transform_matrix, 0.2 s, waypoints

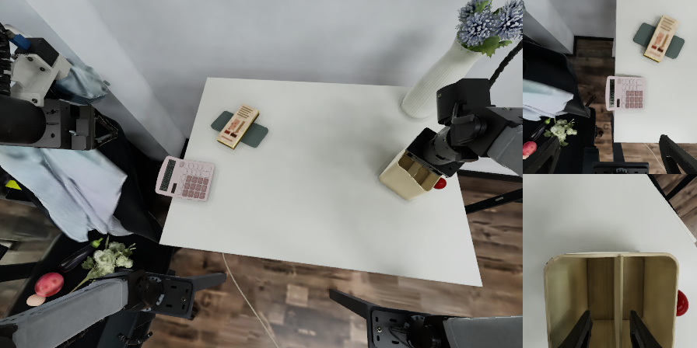R 387 -324 97, 28 -20 -94, -61 -79 -1, 36. L 272 358 310, 44 0 -90, 3 -100 1, 93. Camera 97 12 614, 38 10 -92, 12 -99 -6
right matrix: 0.744 -0.608 0.277 0.387 -0.574 -0.794 -0.203 -0.324 0.343 -0.008 -0.939 0.097; gripper: 0.036
left matrix: 0.896 0.028 0.443 0.272 0.030 -1.000 0.003 0.358 0.443 0.011 -0.897 0.310; gripper: 0.093

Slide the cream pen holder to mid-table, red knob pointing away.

right matrix: 0.752 -0.608 0.253 0.382 -0.570 -0.794 -0.214 -0.326 0.331 0.017 -0.944 0.090
